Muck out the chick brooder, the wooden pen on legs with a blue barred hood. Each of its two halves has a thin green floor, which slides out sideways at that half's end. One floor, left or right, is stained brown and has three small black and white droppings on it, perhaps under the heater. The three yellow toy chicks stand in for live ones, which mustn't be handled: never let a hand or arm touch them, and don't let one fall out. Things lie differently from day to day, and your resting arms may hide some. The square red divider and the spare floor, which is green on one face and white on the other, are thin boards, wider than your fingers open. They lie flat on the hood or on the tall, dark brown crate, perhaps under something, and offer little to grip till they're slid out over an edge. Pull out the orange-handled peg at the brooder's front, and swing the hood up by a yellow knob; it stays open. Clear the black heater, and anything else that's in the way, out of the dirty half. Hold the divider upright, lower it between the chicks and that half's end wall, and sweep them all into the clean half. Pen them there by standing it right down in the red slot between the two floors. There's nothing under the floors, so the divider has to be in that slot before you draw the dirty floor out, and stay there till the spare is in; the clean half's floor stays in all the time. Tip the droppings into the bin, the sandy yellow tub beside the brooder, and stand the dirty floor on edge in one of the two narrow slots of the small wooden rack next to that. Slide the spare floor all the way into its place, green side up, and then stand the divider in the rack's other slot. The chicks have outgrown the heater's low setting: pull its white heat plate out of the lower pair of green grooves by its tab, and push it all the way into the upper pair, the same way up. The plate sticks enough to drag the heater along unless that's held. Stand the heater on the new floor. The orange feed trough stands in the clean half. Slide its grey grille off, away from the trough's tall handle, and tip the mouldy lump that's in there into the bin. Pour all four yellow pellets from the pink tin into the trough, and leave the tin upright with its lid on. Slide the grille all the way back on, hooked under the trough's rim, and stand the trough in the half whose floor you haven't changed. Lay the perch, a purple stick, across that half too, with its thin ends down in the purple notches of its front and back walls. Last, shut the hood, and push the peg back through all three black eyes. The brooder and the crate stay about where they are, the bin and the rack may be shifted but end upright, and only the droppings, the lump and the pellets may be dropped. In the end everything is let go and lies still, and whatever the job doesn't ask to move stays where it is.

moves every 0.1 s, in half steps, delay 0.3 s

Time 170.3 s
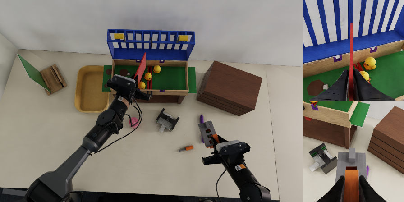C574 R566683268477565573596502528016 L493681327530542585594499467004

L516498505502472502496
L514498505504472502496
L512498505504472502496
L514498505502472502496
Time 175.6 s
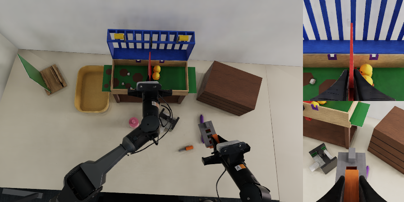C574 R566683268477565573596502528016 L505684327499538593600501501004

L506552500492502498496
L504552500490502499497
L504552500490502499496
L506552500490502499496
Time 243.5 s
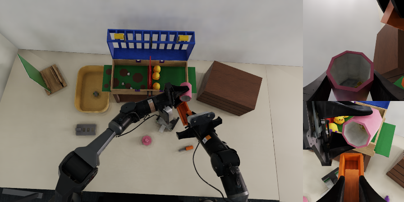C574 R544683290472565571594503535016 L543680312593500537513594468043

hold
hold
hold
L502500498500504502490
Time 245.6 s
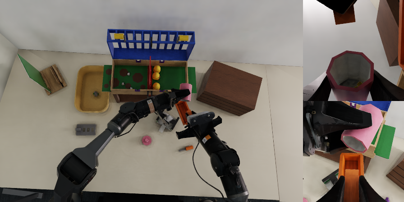C574 R544683290472564571594502535016 L542679311593501536493599516043

L503508482535502512490
L505506482535502512490
L505506482535502512490
L505506480535502512490
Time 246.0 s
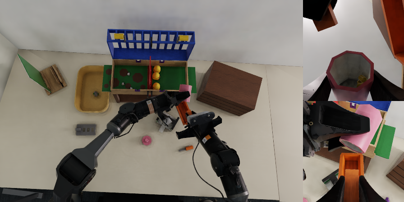C574 R544683290472564571594502535016 L542679310593501536486593534043

L505506480535502512490
L507506480535502512490
L507504482535504512490
L505506480535504512490
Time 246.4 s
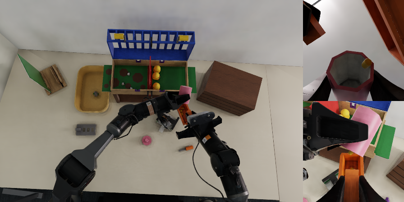C574 R544683290472564571594502535016 L542679309593501536479583551043

L505504484525504509490
L505504486514504505490
L505504488506504502490
L505504488
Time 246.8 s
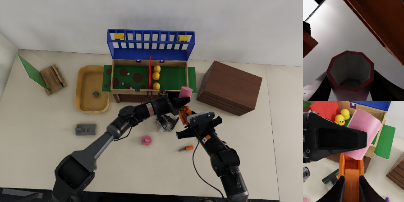C574 R544683290472564571594502535016 L542679307593502536473569567043

L505504488
L505504488
L505502490
L504502494
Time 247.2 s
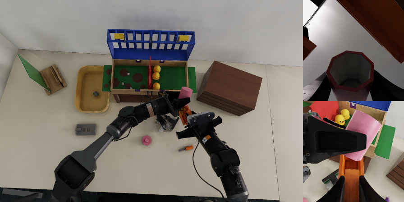C574 R544683290472564571594502535016 L542679307593502536473568568043

hold
hold
hold
hold
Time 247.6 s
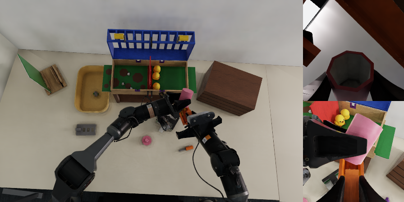C574 R544683290472564571594502535016 L542680306594501535474568569043

R500500470498498498490 L500496502488500495490
R501498440 L500492506475500491490
R502500426 L500490506469500490490
R524504419496504498490 L501486510467500488490
R544506422494508498490 L499482512465500488490
R548506431494508498490 L499484514469500490490
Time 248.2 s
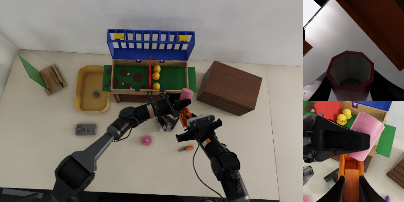C574 R543682286471564571593502536016 L542679306594501534476573564043

R566504452494512498490 L497486516467498490490
R578502470494512498490 L497488518465498490490
R573504478496510498490 L497490518468498492490
R572500490496508500490 L493492518467496490490
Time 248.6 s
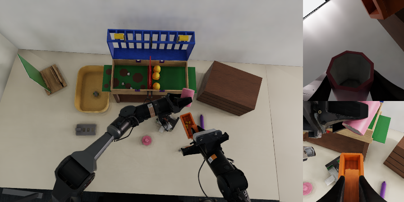C574 R549681275474564572595501532016 L543677306594500533483585550043

R572494500498508500490 L491494519467494490490
R566492504498508502490 L489496521469494490490
R550488529500506502490 L479500517467488486490
R535490554500504502490 L469504514467484482490
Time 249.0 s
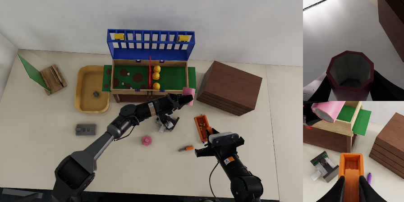C574 R562680274481565573597501525016 L544675306595500533488593534043

R523492553 L469506512471482484490
R514498533 L464510508469480482490
R507498514 L460512504467478480490
R502498504 L458512496465476476490
